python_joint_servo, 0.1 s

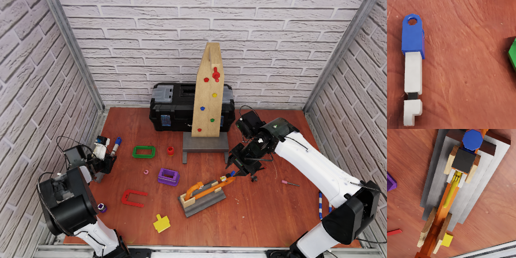R joints 33 93 92 -77 -20 78, 248 -78 209, -3 40 -92, -69 -67 -27, 33. L joints 32 96 45 3 35 32, 384 425 63, 76 -21 -62, -25 -97 2, 35. Camera -116 65 887, 63 -1 -78, 1 -100 1
right.servo_j([0.581, 1.616, 1.598, -1.340, -0.347, 1.365])
right.gripper.move(0.033)
left.servo_j([0.554, 1.679, 0.778, 0.050, 0.611, 0.563])
left.gripper.move(0.035)

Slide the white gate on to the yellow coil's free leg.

right.gripper.move(0.034)
left.servo_j([0.573, 1.719, 0.804, 0.090, 0.592, 0.541])
left.gripper.move(0.036)
